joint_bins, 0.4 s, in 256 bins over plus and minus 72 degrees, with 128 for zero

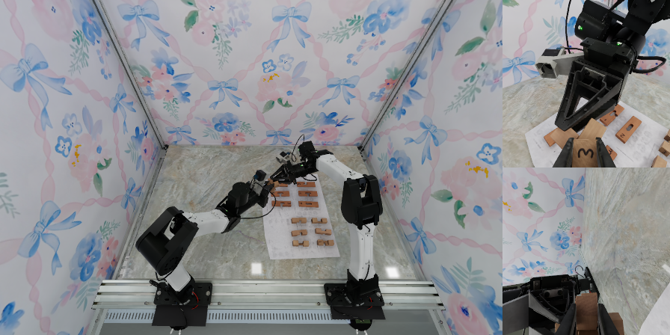R joints 16 126 103 -51 -72 14, 401 -29 162, -17 94 -30, 8 -28 -96, 18. L joints -39 94 43 43 8 -3, 358 -11 179, 68 -72 -16, -72 -70 7, 18. Camera -123 67 879, 63 0 -78, 0 -100 1

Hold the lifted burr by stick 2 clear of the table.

128 126 124 134 128 132 13 107 133 145 101 69 99 13
